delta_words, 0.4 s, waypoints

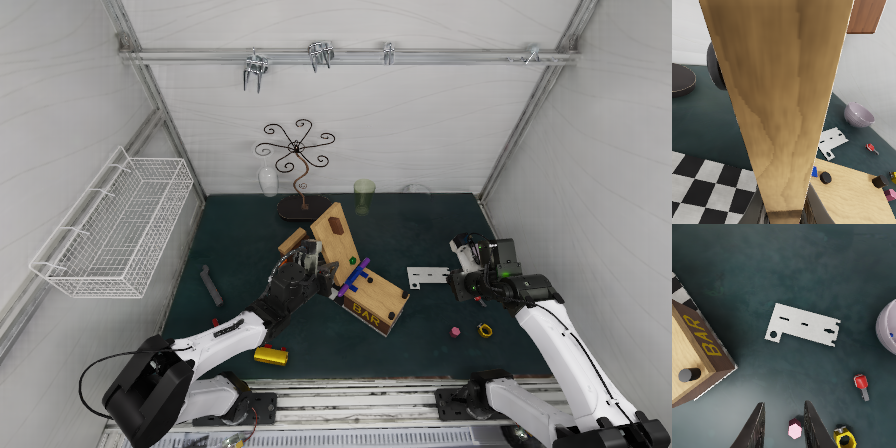R 323 696 400, -16 82 54, 96 1 27, 27. L -4 696 443, 59 26 76, 79 -37 -49, 19. Camera 887, 1 76 65, 100 -1 0

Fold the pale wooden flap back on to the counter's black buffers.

R right 0 tipaway 0 open 1 L right 27 up 10 near 20 tipaway 15 cw 5 tipleft 21 close 3
